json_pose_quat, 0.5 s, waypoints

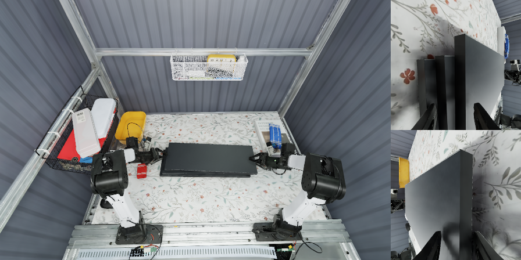R 343 -269 46, 44 70 -56, -4 -61 -79, 39. L 375 236 49, 36 -75 -55, -3 -61 80, 47. Camera -113 67 887, 63 -2 -78, -2 -100 1
{"right": {"position": [0.343, -0.269, 0.046], "rotation": [0.427, -0.875, 0.117, -0.196], "gripper": 0.039}, "left": {"position": [0.375, 0.236, 0.049], "rotation": [0.439, 0.879, 0.067, 0.173], "gripper": 0.047}}

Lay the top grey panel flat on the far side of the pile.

{"right": {"position": [0.344, -0.270, 0.044], "rotation": [0.421, -0.877, 0.120, -0.198], "gripper": 0.034}, "left": {"gripper": 0.046}}
